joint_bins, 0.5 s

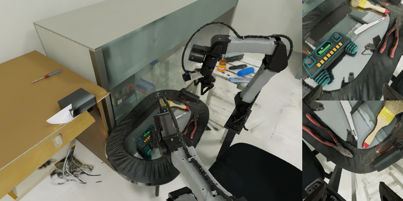R joints 27 77 74 -79 -3 -26, 215 -194 193, 11 11 -99, 80 -60 3, 72. L joints -33 49 35 -31 14 9, 200 131 153, 43 -57 -70, -75 -65 7, 79. Camera -56 551 795, 46 -58 -67, -79 -61 0

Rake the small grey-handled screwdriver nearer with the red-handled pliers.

96 126 146 115 125 134 198 99 156 102 193 133 132 213
